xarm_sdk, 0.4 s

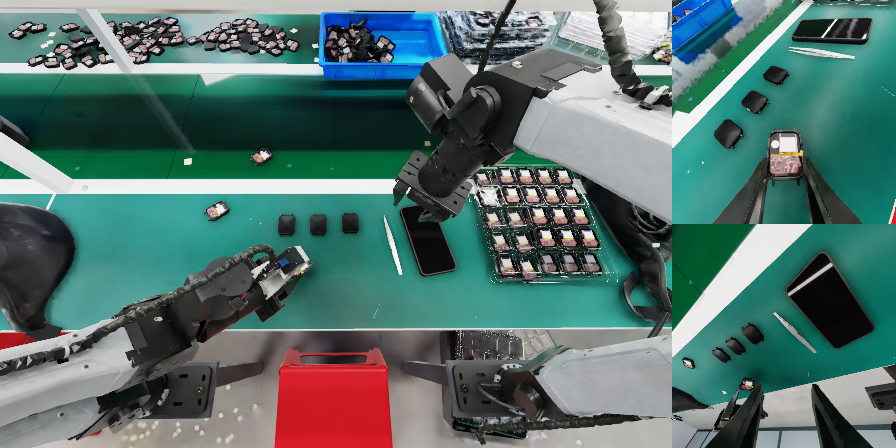R 282 -135 146, 2 17 -98, -54 -83 -15, 48. L 198 80 50, 55 -56 -62, -80 -57 -20, 36. Camera 57 -2 562, 42 -1 -91, 0 -100 1
right.set_servo_cartesian([281.6, -134.9, 145.6, -171.1, 4.4, -32.5])
right.set_gripper_position(433)
left.set_servo_cartesian([197.9, 80.2, 50.4, -162.5, -49.5, -67.7])
left.set_gripper_position(330)

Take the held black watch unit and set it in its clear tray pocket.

right.set_servo_cartesian([285.3, -124.6, 143.8, -176.3, 2.3, -38.5])
right.set_gripper_position(440)
left.set_servo_cartesian([219.7, 21.1, 84.8, -162.7, -67.9, -62.1])
left.set_gripper_position(0)
